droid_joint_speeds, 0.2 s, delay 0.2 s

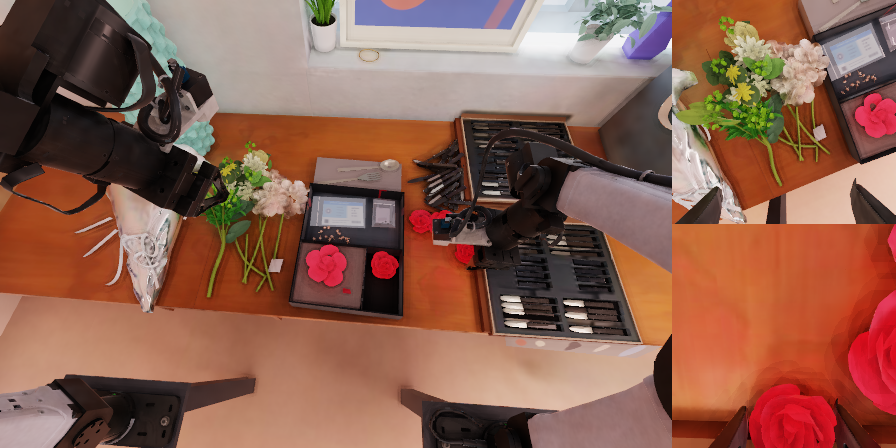R joints -4 106 66 -51 -11 -93, 312 -297 17, -1 21 -98, 100 -2 -2, 51. L joints -29 91 97 -75 -1 -3, 307 146 242, 34 -16 -93, -42 -91 0, 78. Camera 98 -66 572, 43 6 -90, 6 -100 -3

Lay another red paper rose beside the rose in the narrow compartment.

[0.01, 0.01, 0.02, -0.02, 0.01, 0.01, 0.75, 0.00, 0.00, 0.00, 0.00, 0.00, 0.00, 0.15]
